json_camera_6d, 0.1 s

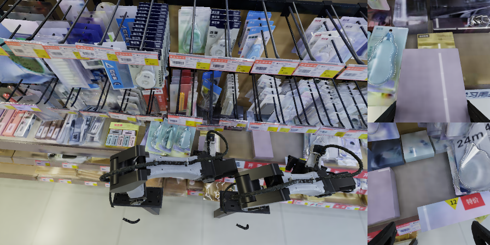R 490 161 838, 22 -33 92, 95 29 -12, 93. L 99 132 864, 8 -25 96, 99 10 -6, 77. Camera 924, 1 -48 -88
{"right": {"position": [0.490, 0.161, 0.838], "rotation": [0.230, -0.898, -0.374, 0.948, 0.294, -0.122], "gripper": 0.093}, "left": {"position": [0.099, 0.132, 0.864], "rotation": [0.084, -0.962, -0.258, 0.993, 0.102, -0.055], "gripper": 0.077}}

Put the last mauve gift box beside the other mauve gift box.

{"right": {"position": [0.490, 0.161, 0.838], "rotation": [0.230, -0.899, -0.374, 0.948, 0.293, -0.123], "gripper": 0.093}, "left": {"position": [0.139, 0.112, 0.877], "rotation": [0.080, -0.950, -0.301, 0.996, 0.090, -0.020], "gripper": 0.072}}
